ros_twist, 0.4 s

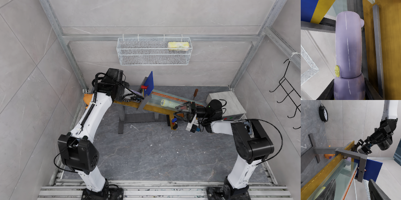R 348 -66 238, 2 100 4, -2 -4 100, 54. L 459 215 279, 68 -7 -73, -67 36 -65, 44. Camera -114 72 896, 63 0 -77, -1 -100 0

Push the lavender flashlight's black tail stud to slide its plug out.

right_twist: {linear: {x: 0.000, y: 0.000, z: 0.000}, angular: {x: 0.00, y: 0.00, z: 0.00}}
right_gripper: {position: 0.055}
left_twist: {linear: {x: -0.007, y: 0.004, z: 0.014}, angular: {x: 0.01, y: -0.03, z: 0.02}}
left_gripper: {position: 0.056}
